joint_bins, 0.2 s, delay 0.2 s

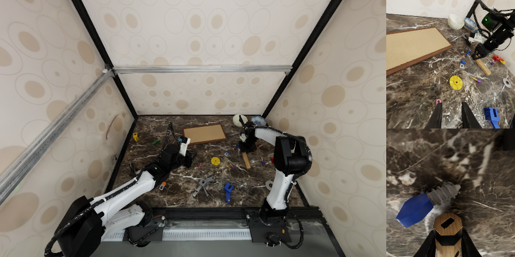R joints 2 117 80 -52 1 0, 370 -292 21, 0 0 -100, 1 -100 0, 28. L joints -38 67 34 4 10 -21, 274 60 181, 59 -67 -46, -53 -74 41, 25. Camera -55 64 799, 63 -1 -77, -1 -100 0

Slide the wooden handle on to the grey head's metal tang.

128 125 135 118 128 128 0 128 128 128 128 128 128 65
